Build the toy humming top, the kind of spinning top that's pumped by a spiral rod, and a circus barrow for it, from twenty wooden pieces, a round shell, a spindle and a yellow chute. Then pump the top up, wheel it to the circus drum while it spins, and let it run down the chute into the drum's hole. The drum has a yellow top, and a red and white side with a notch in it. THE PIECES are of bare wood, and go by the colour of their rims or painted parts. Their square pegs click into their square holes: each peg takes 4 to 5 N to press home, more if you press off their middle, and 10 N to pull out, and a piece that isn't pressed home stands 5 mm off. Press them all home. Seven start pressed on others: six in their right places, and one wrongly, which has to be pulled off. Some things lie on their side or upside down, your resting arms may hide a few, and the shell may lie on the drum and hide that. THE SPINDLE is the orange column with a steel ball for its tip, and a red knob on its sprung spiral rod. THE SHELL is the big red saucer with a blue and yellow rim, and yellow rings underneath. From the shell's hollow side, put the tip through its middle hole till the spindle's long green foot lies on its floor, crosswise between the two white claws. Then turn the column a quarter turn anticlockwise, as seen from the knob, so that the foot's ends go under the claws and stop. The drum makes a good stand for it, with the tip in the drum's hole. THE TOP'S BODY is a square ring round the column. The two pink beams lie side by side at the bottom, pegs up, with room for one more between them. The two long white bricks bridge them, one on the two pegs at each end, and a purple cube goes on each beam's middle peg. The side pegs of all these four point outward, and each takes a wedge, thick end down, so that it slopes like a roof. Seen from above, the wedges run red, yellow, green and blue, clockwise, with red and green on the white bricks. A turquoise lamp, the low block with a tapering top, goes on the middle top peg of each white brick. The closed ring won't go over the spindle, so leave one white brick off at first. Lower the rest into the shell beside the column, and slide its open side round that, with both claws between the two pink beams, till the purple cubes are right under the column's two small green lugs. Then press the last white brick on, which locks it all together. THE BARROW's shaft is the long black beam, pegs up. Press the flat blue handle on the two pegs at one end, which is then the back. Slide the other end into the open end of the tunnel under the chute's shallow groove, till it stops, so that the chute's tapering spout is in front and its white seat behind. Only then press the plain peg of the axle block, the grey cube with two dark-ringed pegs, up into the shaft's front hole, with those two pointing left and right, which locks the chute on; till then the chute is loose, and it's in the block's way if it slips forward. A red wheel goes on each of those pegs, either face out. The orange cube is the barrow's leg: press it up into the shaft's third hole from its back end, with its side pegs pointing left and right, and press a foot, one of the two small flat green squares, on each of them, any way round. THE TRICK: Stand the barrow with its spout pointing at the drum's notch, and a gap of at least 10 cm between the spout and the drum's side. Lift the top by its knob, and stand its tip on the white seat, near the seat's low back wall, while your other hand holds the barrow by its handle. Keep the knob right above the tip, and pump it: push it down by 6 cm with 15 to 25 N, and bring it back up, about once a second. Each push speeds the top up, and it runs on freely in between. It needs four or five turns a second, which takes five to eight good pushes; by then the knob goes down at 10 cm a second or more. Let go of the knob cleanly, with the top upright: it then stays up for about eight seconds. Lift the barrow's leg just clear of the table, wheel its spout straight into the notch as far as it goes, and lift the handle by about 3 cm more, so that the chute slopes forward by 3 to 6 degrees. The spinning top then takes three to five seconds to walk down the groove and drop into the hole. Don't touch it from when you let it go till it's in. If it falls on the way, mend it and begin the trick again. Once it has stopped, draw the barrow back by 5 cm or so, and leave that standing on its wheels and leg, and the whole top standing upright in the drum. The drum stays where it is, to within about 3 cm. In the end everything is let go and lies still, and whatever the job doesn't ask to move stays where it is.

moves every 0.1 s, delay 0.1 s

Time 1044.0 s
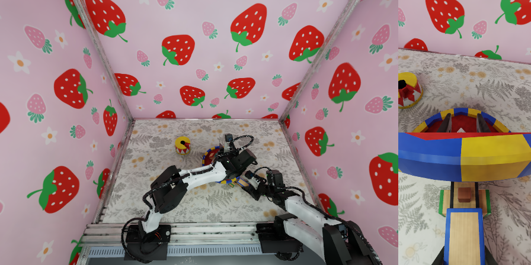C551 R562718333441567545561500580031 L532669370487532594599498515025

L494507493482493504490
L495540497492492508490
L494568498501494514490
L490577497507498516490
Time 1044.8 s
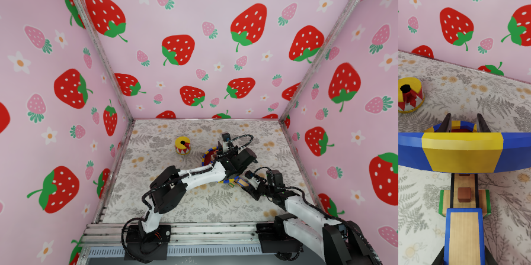C551 R561718333441567545560500580031 L528669371477519595596489526025

L506511493478514509490
L502483492480513507490
L498456490486511503490
L494477491486501502490
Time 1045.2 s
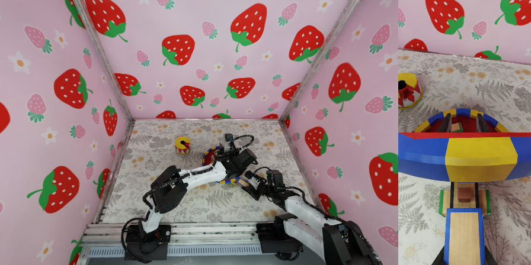C551 R561718333441567545561500580031 L532668370487532594599498515025

L493508493482493504490
L495536497493492507490
L494563498502494512490
L490574497508498514490
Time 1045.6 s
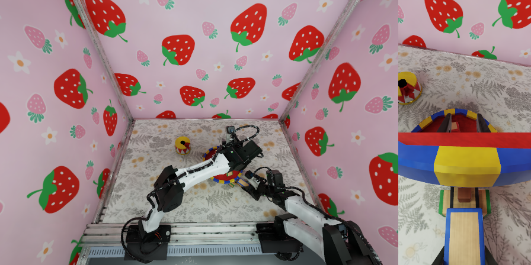C551 R561718333441567545561500580031 L532663371482533593598493521025

L496581499507502515490
L504574499500505515490
L508544497488510512490
L508515494478514509490
